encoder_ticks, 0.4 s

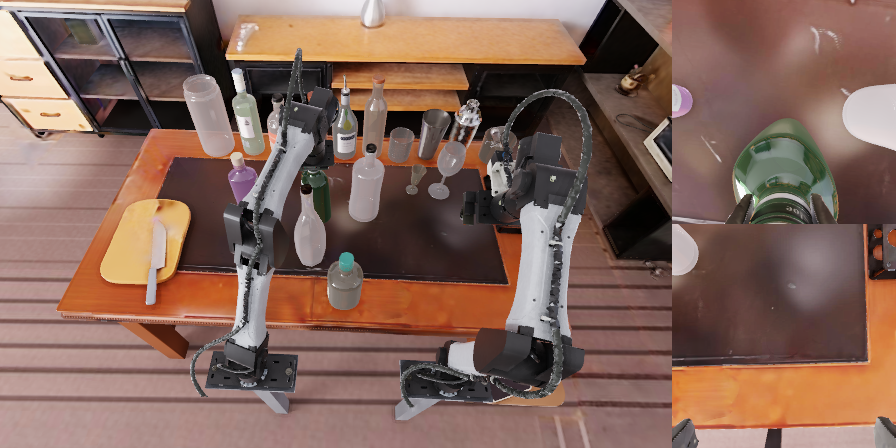R joints -12 77 98 -85 -5 -10, 271 -273 312, 45 0 -89, -1 -100 -1, 93. L joints -18 122 135 -81 -10 -23, 459 111 245, 40 5 -92, 12 -99 0, 30. Camera -178 32 910, 57 2 -82, 4 -100 1
1910,2922,3160,1084,1987,1932,93,1842,3435,3585,1121,1939,1784,30

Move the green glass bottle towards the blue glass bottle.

1910,2922,3160,1084,1987,1932,93,1892,3354,3512,1119,1818,1564,0
